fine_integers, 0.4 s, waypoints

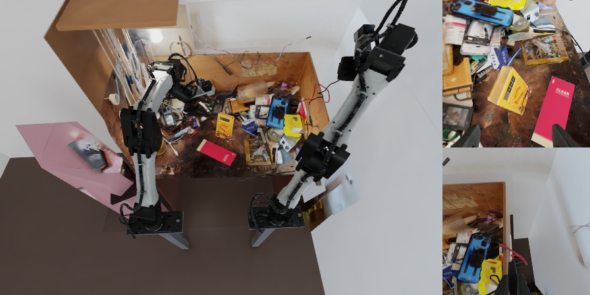R 375 -446 381, 78 -6 -63, -10 -100 -2, 8. L 402 12 183, -11 -75 -65, -99 13 1, 65. Camera -193 -33 889, 50 0 -87, -4 -100 -2
37520,-44631,38143,28068,-1478,13451,809,40239,1189,18323,15799,-17928,7147,6511

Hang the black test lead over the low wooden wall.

38088,-50271,34496,28536,-1265,13033,41,40184,1201,18320,15804,-17917,7126,6606
